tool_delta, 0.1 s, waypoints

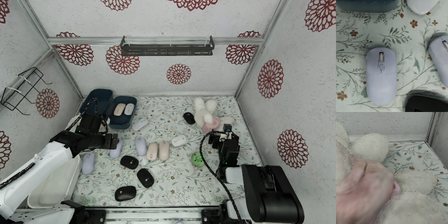R 281 673 422, 18 24 95, 98 -7 -16, 91. L -283 640 357, 10 86 49, 99 -6 -10, 83. Camera 796, 0 77 64, 100 0 0

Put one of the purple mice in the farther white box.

R500500500 L464491503505500497501
